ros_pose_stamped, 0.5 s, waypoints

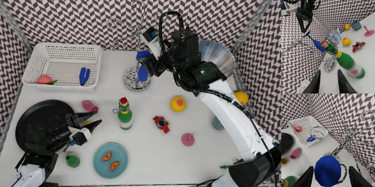R 435 -44 336, 68 57 -47, 70 -69 18, 67. L 250 137 208, 50 -86 -1, -62 -35 -71, 34. Camera -12 4 851, 49 -4 -87, -2 -100 3
right_pose: {position: {x: 0.4352, y: -0.0444, z: 0.3358}, orientation: {x: -0.771, y: -0.374, z: -0.500, w: 0.127}}
right_gripper: {position: 0.0675}
left_pose: {position: {x: 0.2503, y: 0.1369, z: 0.2078}, orientation: {x: 0.434, y: -0.562, z: 0.698, w: 0.092}}
left_gripper: {position: 0.0342}

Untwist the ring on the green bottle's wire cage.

right_pose: {position: {x: 0.3949, y: -0.0770, z: 0.3547}, orientation: {x: -0.774, y: -0.377, z: -0.494, w: 0.126}}
right_gripper: {position: 0.0672}
left_pose: {position: {x: 0.2505, y: 0.1371, z: 0.2079}, orientation: {x: 0.434, y: -0.562, z: 0.698, w: 0.091}}
left_gripper: {position: 0.0344}
